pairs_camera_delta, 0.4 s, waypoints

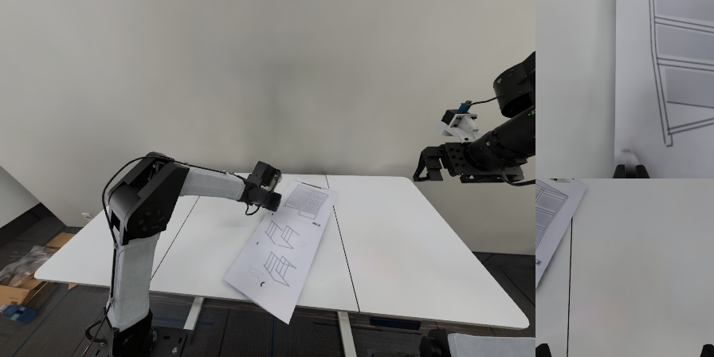R 382 -2 396, 9 40 91, 99 2 -10, 95. L 26 95 720, 38 27 88, 86 26 -45, 8. Camera 567, -4 -79 -61

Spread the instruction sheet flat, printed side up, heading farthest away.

R: position x=+0 y=+0 z=+0 | L: position x=+4 y=-26 z=-24 rotation rx=+2.2 ry=-9.3 rz=-18.5 grip=-8
